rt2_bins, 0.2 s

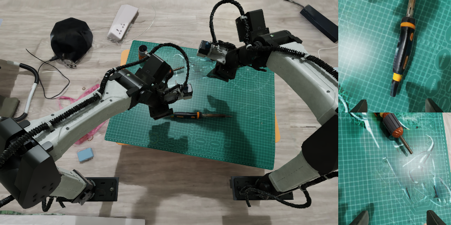R 408 -131 163, 27 46 -85, 95 -27 16, 61. L 276 22 123, 8 -45 -89, -98 -18 0, 61. Camera 49 29 729, 32 -1 -95, -1 -100 1

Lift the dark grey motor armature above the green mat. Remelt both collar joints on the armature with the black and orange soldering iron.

0 136 141 118 126 126 148 93 128 114 119 128 129 113 93
